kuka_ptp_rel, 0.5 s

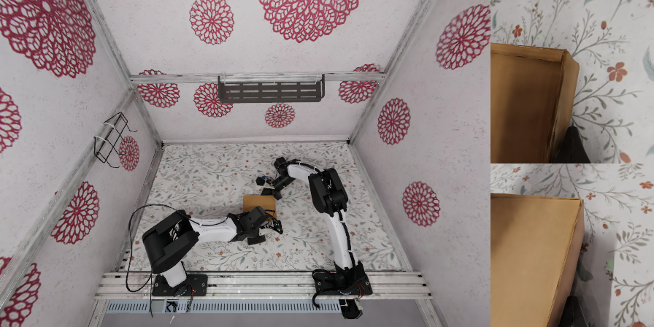R joints 21 138 100 -54 -52 -79, 367 -22 14, -29 72 -63, 96 24 -16, 0. L joints -57 98 47 -9 0 26, 200 -13 19, 27 -42 -87, -96 -16 -22, 0. Camera -126 41 891, 63 1 -78, -1 -100 -2

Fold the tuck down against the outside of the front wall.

R: PTP_REL {A1 0.06, A2 0.41, A3 6.13, A4 -5.95, A5 -0.02, A6 -0.10}
L: PTP_REL {A1 -0.06, A2 -0.01, A3 -0.02, A4 0.03, A5 -0.01, A6 -0.05}
